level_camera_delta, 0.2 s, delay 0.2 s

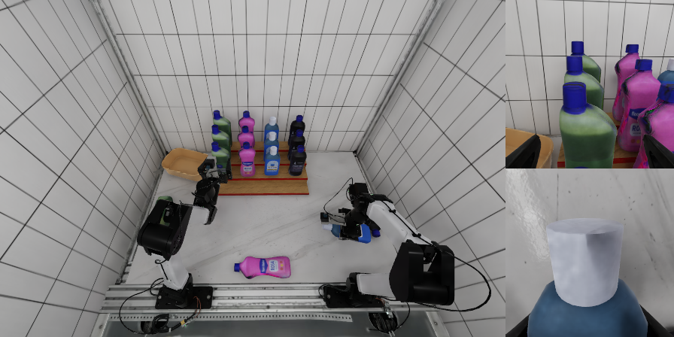R 362 806 348, -9 99 6, 19 -5 98, 72. L -154 659 595, 6 -16 98, 100 -4 -7, 91. Camera 889, 0 76 64, 100 1 0

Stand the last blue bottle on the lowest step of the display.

R428457500512500540485 L535537439488542507501
